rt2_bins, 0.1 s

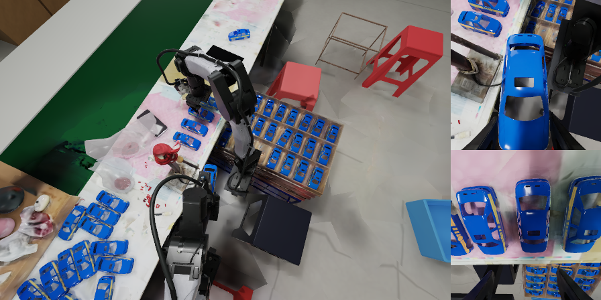R 284 -399 326, -6 5 -100, -8 -100 -5, 64. L 91 -49 397, 16 -57 -80, -96 -28 0, 53. Camera 0 0 1026, 14 -33 -93, -92 -39 0

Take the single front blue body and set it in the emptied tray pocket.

0 125 129 133 127 128 118 77 129 121 127 127 128 127 167
